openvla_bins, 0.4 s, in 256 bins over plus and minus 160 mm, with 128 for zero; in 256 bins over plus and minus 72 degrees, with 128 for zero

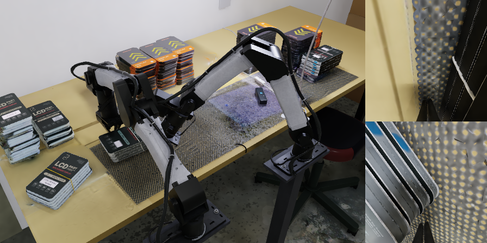R -94 88 1181, -47 64 61, 87 47 17, 0. L -243 50 1247, 7 84 53, 60 39 -70, 0. Camera 816, -1 -79 -61

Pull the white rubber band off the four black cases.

125 123 134 128 127 127 0 135 135 116 127 126 126 0
